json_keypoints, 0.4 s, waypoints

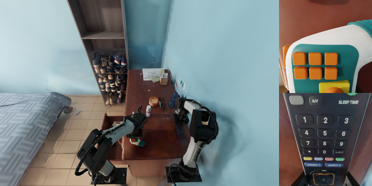R 319 -284 40, -11 1 -99, -4 -100 -1, 50. L 234 74 54, 16 0 -99, -1 -100 -1, 63. Camera -96 43 839, 70 -1 -72, -2 -100 0
{"right": {"points": [332.8, -285.7, 159.4, 320.7, -249.6, 40.4, 318.0, -319.3, 40.0]}, "left": {"points": [214.2, 73.3, 172.0, 233.4, 32.7, 53.4, 234.0, 115.2, 53.9]}}

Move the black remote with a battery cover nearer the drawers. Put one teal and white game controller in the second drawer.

{"right": {"points": [332.3, -286.1, 167.8, 322.3, -254.0, 48.5, 319.8, -316.0, 48.2]}, "left": {"points": [213.7, 73.7, 173.9, 233.4, 38.2, 55.5, 234.0, 109.6, 55.7]}}
